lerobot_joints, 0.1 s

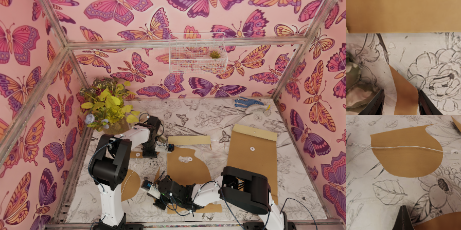R joints 73 123 58 28 0 -1, 152 186 16, 24 77 -59, 96 -29 0, 0. L joints -19 114 73 -43 -2 73, 358 189 20, 12 0 -99, -99 3 -12, 49. Camera -111 69 904, 63 1 -78, -1 -100 -2
{"right_j1.pos": 72.5, "right_j2.pos": 122.5, "right_j3.pos": 58.0, "right_j4.pos": 27.9, "right_j5.pos": 0.1, "right_j6.pos": -0.9, "right_grip.pos": 0, "left_j1.pos": -19.2, "left_j2.pos": 113.9, "left_j3.pos": 72.7, "left_j4.pos": -42.8, "left_j5.pos": -2.4, "left_j6.pos": 73.3, "left_grip.pos": 52}

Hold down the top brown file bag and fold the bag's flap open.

{"right_j1.pos": 72.5, "right_j2.pos": 123.0, "right_j3.pos": 57.4, "right_j4.pos": 27.3, "right_j5.pos": 0.1, "right_j6.pos": -0.9, "right_grip.pos": 0, "left_j1.pos": -18.7, "left_j2.pos": 112.1, "left_j3.pos": 77.0, "left_j4.pos": -44.0, "left_j5.pos": -4.0, "left_j6.pos": 73.5, "left_grip.pos": 52}
